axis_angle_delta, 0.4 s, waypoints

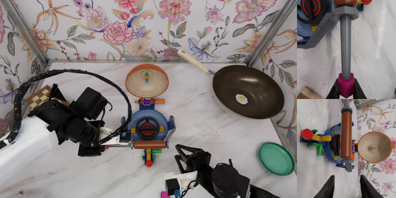R 190 -98 146, 73 57 -38, 45 2 89, 43. L 222 149 132, 11 -20 -97, -99 -2 -11, 22. Camera 8 8 696, 58 -1 -81, 0 -100 1

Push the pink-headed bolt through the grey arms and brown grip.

right gripper: 4.4
left position: 0.1 -1.5 -0.3; rotation: -0.74 -0.10 0.67 2.5; gripper: 0.0
